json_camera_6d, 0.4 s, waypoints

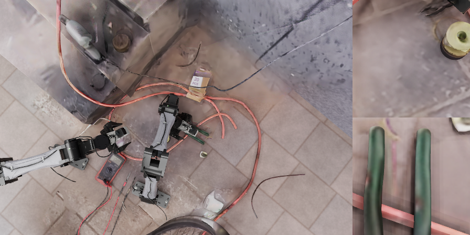R 55 67 1154, 54 43 72, -49 86 -14, 92. L -240 76 1011, 63 -24 74, 43 90 -7, 91. Camera 1205, 0 -8 -100
{"right": {"position": [0.055, 0.067, 1.154], "rotation": [0.681, 0.278, -0.677, -0.489, 0.861, -0.139], "gripper": 0.092}, "left": {"position": [-0.240, 0.076, 1.011], "rotation": [0.651, -0.360, -0.668, 0.428, 0.901, -0.068], "gripper": 0.091}}

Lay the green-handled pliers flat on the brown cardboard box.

{"right": {"position": [0.085, 0.074, 1.185], "rotation": [0.679, 0.297, -0.671, -0.467, 0.880, -0.083], "gripper": 0.092}, "left": {"position": [-0.240, 0.076, 1.011], "rotation": [0.652, -0.361, -0.667, 0.428, 0.901, -0.068], "gripper": 0.092}}
